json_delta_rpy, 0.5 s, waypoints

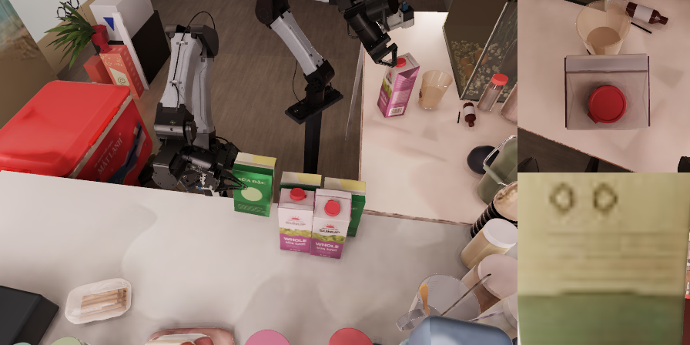R 212 -219 152, 72 59 -37, -66 75 -8, 55. L 160 346 220, 32 55 -77, 86 -51 0, 92. Camera 667 -466 781, -54 34 -77, 61 79 -8

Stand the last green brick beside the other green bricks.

{"right": {"position": {"x": 11.7, "y": 10.2, "z": -30.6}, "rotation": {"roll": 7.6, "pitch": -0.7, "yaw": 0.8}, "grip": 0.14}, "left": {"position": {"x": 0.5, "y": 0.4, "z": 0.6}, "rotation": {"roll": 0.0, "pitch": 0.5, "yaw": -0.1}}}
